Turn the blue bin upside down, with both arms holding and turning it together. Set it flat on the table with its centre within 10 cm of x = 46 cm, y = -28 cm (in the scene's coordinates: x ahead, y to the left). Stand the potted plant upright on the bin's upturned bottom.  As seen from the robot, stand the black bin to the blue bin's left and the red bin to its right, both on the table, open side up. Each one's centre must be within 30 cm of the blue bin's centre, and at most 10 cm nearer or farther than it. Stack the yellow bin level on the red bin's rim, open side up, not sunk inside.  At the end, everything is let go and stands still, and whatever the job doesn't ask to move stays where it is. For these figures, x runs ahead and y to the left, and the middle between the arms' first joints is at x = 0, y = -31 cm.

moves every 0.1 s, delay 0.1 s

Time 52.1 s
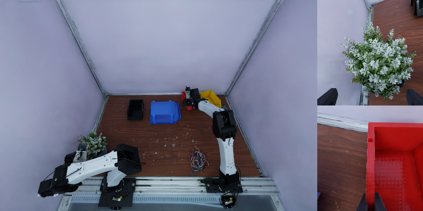C550 R559707436487570570598501518010 L403673313475552581594534507089

R504474465506509500492 L500528485498496484500
R502472465507510501492 L501528488500496484500
R502473466508510501492 L501529490502497484500
R502474468509510502492 L501528492503497486500
R503477469509510502492 L501528494505498486500
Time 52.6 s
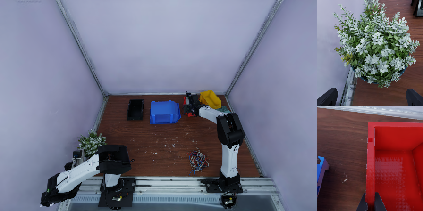C550 R559708419494572569599499510010 L401683310481554582598513515089

R504480474510510502492 L502528496506498486500
R504481480510508501492 L502524498506498488500
R504484487509507501492 L502520500507498490500
R504487493508506501492 L502517501507498492500
R504488496508505501492 L502514502508498492500
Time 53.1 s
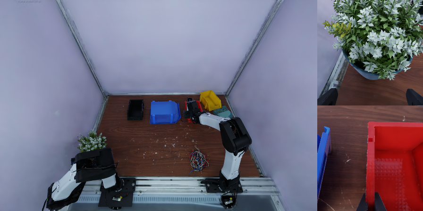C550 R559708408499571571600499502010 L402693309488549586598492519089

R504490496507504501492 L501511502507498494500
R504489496506503500492 L500506502506498496500
R504492496505502500492 L500502501504499499500
R504494497504502500492
R504497497503502500492 L501497501
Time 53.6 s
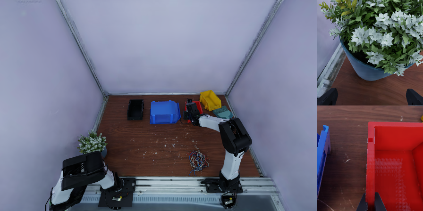C550 R559709408501568573600499500010 L401698309489544589597484520089

R504499497503501500492 L502497501
R504500497 L503497501
R504499497 L503497501
R504499497 L503497501
R503499497 L503498501
